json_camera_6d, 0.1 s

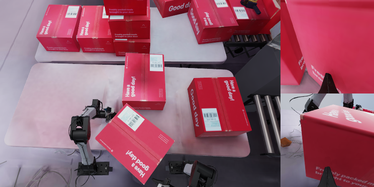R 82 524 1008, -85 -38 37, 47 -86 21, 0. L -156 160 1208, 98 9 19, 0 90 -43, 0. Camera 1248, 1 -42 -91
{"right": {"position": [0.082, 0.524, 1.008], "rotation": [-0.233, -0.352, -0.906, 0.471, -0.856, 0.212], "gripper": 0.000}, "left": {"position": [-0.156, 0.160, 1.208], "rotation": [0.207, -0.421, -0.883, 0.003, 0.903, -0.430], "gripper": 0.000}}

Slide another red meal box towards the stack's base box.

{"right": {"position": [0.073, 0.520, 1.011], "rotation": [-0.218, -0.367, -0.904, 0.518, -0.829, 0.211], "gripper": 0.000}, "left": {"position": [-0.138, 0.177, 1.191], "rotation": [0.143, -0.505, -0.851, -0.045, 0.856, -0.515], "gripper": 0.000}}
